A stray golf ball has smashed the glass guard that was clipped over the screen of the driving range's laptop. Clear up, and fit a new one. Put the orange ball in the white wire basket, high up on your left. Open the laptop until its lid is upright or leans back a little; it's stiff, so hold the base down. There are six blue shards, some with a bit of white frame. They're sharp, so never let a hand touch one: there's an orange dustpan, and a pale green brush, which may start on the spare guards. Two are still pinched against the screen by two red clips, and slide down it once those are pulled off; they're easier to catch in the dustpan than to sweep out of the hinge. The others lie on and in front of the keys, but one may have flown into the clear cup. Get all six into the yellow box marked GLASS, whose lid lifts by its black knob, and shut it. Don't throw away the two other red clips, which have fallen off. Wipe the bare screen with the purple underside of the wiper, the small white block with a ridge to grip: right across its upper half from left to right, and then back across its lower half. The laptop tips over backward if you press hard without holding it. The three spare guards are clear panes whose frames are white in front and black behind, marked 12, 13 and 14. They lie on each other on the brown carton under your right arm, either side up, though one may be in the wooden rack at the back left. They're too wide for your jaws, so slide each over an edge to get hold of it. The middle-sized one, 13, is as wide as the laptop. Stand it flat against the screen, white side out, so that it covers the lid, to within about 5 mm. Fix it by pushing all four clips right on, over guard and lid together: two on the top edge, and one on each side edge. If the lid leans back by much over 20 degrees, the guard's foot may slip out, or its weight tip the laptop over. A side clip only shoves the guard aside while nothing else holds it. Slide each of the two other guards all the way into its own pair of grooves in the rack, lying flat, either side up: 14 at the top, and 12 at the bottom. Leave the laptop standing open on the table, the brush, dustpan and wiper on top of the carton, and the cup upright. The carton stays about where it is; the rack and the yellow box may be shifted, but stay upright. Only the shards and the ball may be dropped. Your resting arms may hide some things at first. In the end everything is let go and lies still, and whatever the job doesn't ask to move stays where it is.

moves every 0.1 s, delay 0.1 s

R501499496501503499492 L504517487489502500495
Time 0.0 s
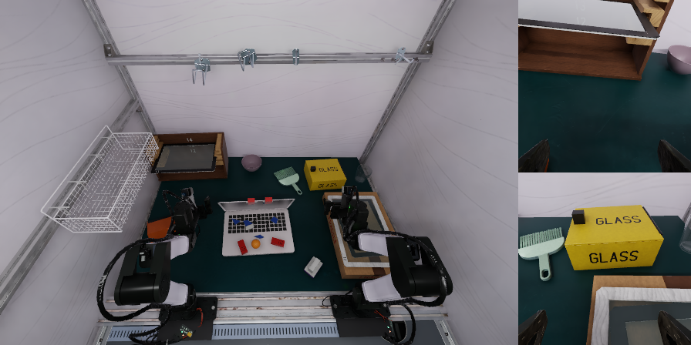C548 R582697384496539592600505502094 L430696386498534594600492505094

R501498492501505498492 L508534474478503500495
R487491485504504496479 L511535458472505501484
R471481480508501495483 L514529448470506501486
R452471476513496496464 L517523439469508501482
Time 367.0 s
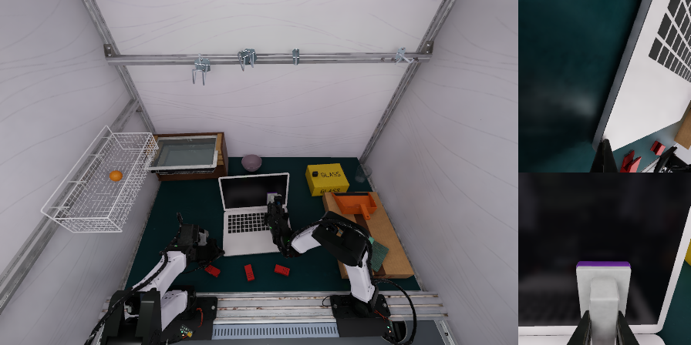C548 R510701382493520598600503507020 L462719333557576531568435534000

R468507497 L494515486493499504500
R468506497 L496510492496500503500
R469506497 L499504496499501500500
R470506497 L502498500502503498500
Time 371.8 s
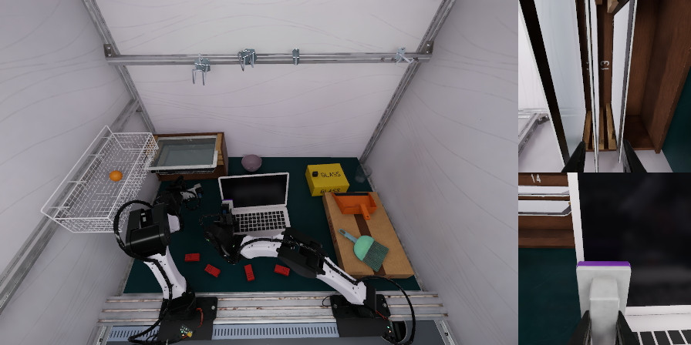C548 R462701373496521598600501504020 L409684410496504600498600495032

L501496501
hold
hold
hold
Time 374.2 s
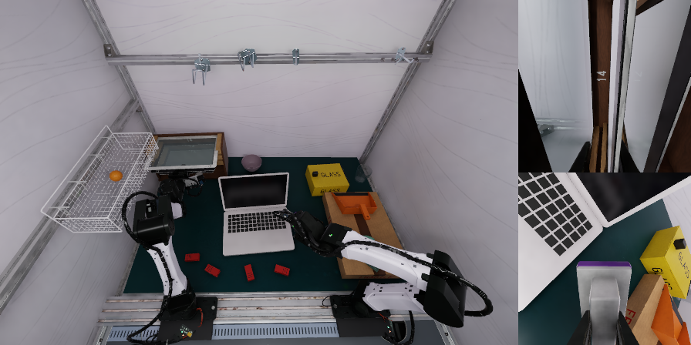C548 R549688348502574567550441564020 L409681425498500600499600500024

R581508465468494479490 L498505500
R577504467467497484490 L499504500
R575501472467503491490
R574501474468507496490
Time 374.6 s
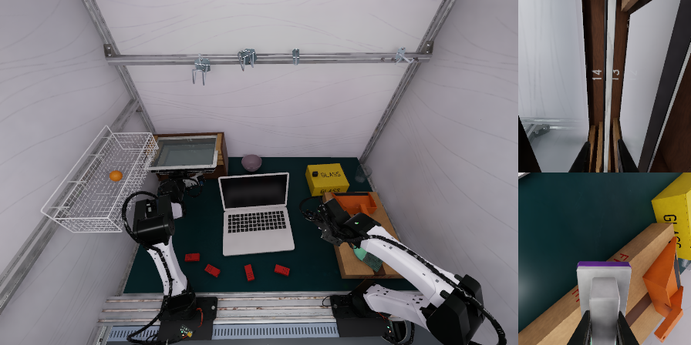C548 R575687343518588544546453575020 L409682425497502600500600498024

R572503478470512503490
R568505481471514508490
R569505486476517514490
R569504491481518519490
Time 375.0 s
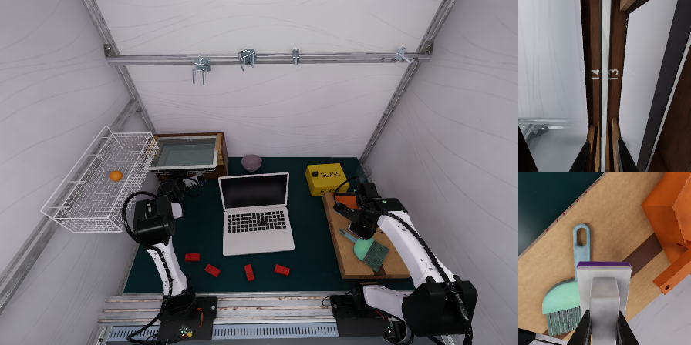C548 R602686342523596516567473569020 L409682425497502600500600498024

R576508499488518519490
R579512507494516518490
R557523505496509516490
R534530501497504514490
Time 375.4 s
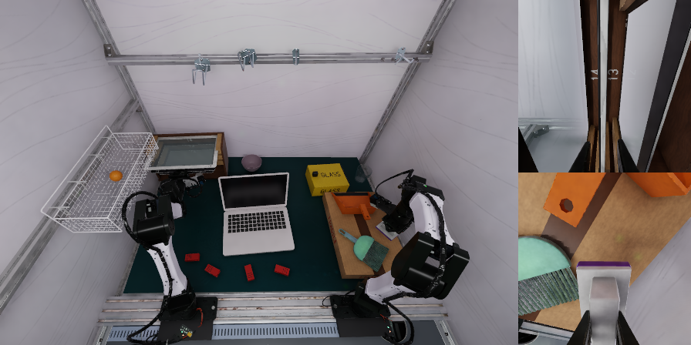C548 R633689344512599503587488548020 L409682425497502600499600498024

R504530495497499511490
R490527493497497509490
R485522490496498508490
R484518487495498508490
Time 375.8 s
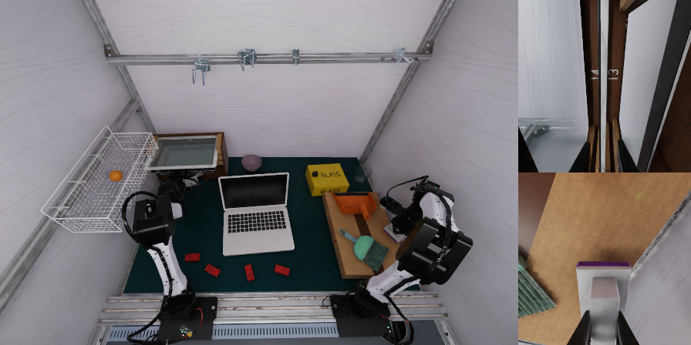C548 R636696344508600501587493548020 L409682425497502600499600498024

R486512490496498507490
R487510491496499507490
R487508491496499507490
R487508491496499507490
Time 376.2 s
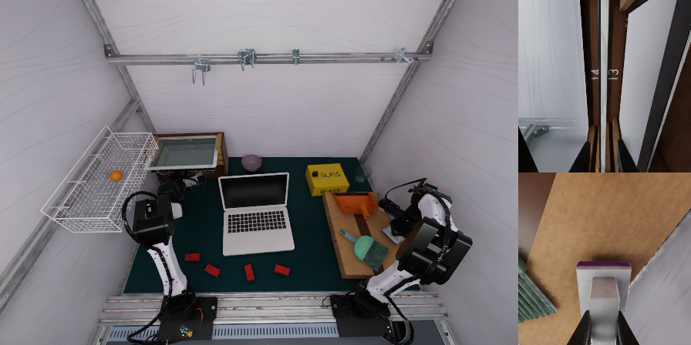C548 R635698344507600501587493548020 L409682425497502600499600498024

R487508491496499507490
R487508491496499507490
R488507491496499506490
R490505492497499505490
R493502495498499503490
R496500498
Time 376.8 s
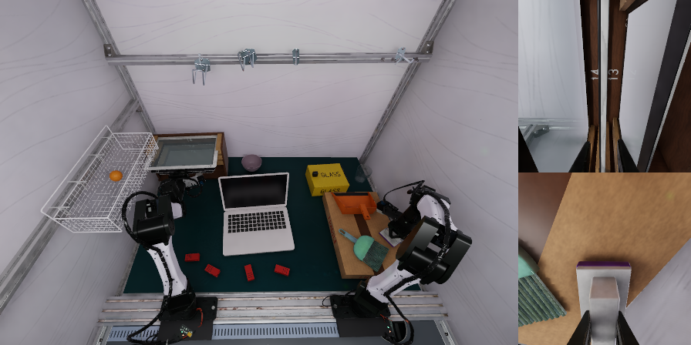C548 R633699342502600498587499549020 L409682425497502600499600498024

hold
hold
hold
hold
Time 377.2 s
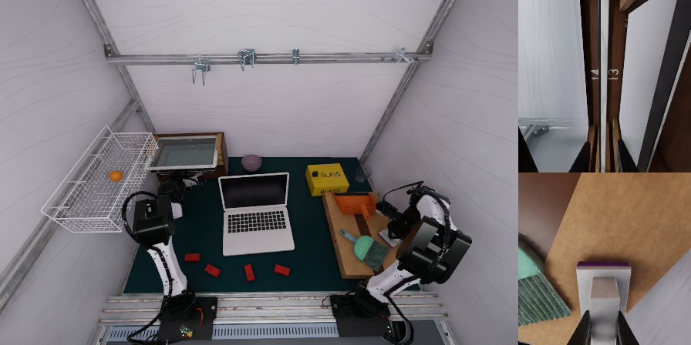C548 R632699341502600497587500549020 L409682425497502600499600498024

hold
R501500500500500500529 L500499500500500500476
R501500500500500500529 L500499500500500500476
R501500500500500500523 L500499500500500500492
hold
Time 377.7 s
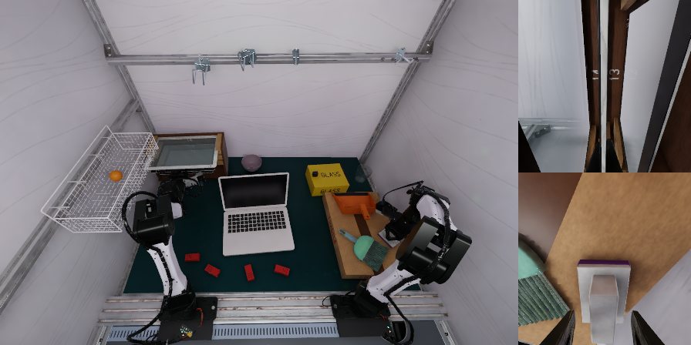C548 R632699341502600497587500550047 L409682425497502600499600498005

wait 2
R500497499
R499494497499500501500
R497488495
R497482494498500502500
R499479498500500500500
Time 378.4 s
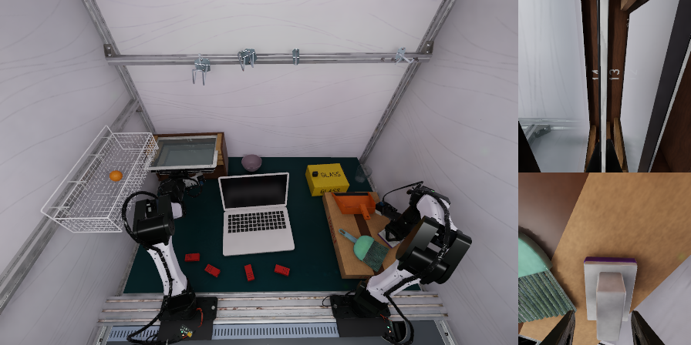C548 R631698340500600495587503550047 L409682425497502600499600498005

R501478500
R501481500
R502482501
R502483502502501498500
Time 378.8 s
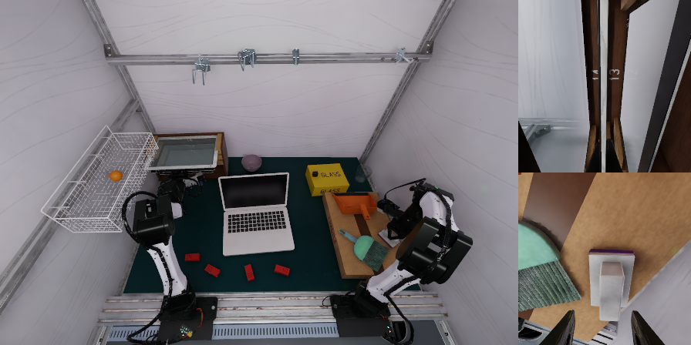C548 R631694340499600495587503550047 L409682425497502600499600498005

R502486502502501498500
R503487502503501498500
R504486504503501498500
R504487504503501498500
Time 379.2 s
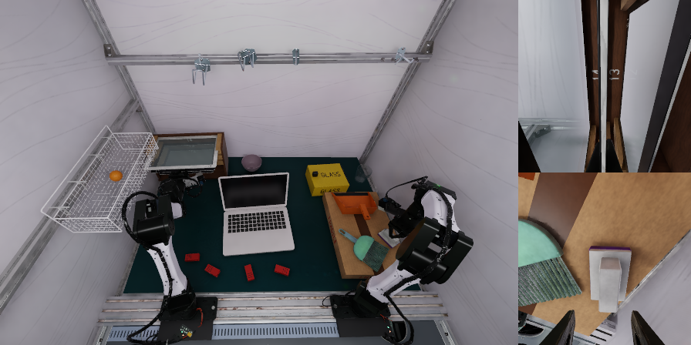C548 R632691341500600495587503550047 L409682425497502600499600498005

R503489503503501498500
R502493501
R502494501
R502494501
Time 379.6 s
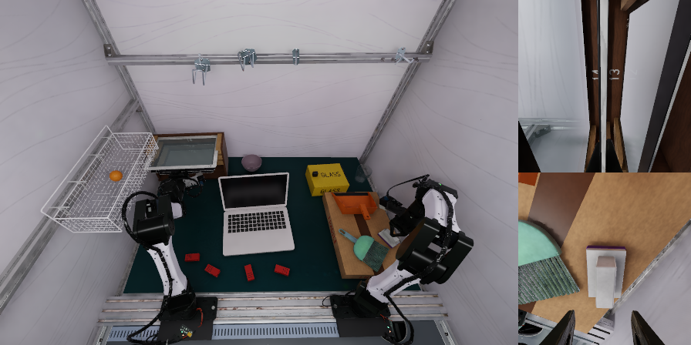C548 R632690341500600496587502550047 L409682425497502600499600498005

R502494501
R502494501
R501494501
R501494501
R500496501
R500498500
hold
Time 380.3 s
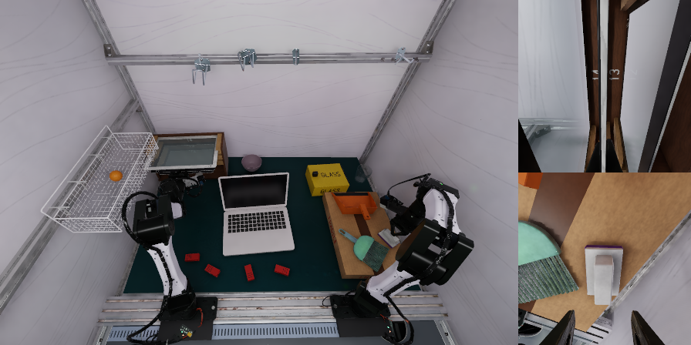C548 R632689342502600498587500550047 L409682425497502600499600498005

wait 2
L500499490501501500496
L500497480502502500496
L502496471503502500496
L503496467504502501496
L504496465504502501496
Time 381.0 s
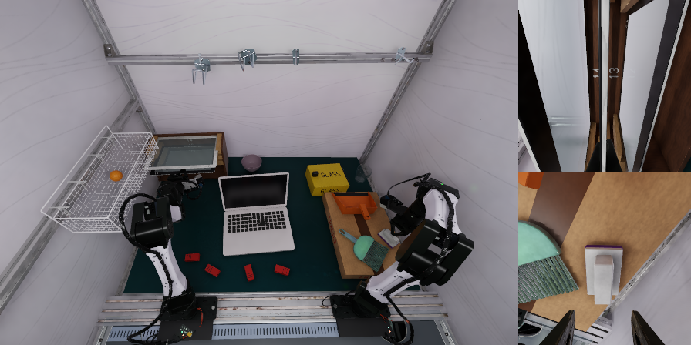C548 R632689342502600498587500550047 L409681419498502600500600498005

L504497463504502502496
L504497460504502502496
L505497460504502502496
L505497460504502502496
